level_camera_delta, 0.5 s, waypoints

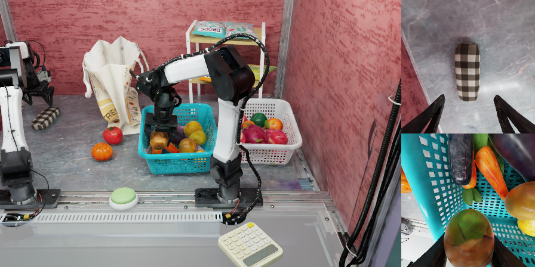R -136 657 1033, -16 99 1, 98 16 9, 58. L -636 667 1336, 4 98 22, 99 -1 -16, 85. Camera 761, 0 52 86, 100 0 0

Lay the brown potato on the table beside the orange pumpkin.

R509491492497500496495 L500500500500500500499
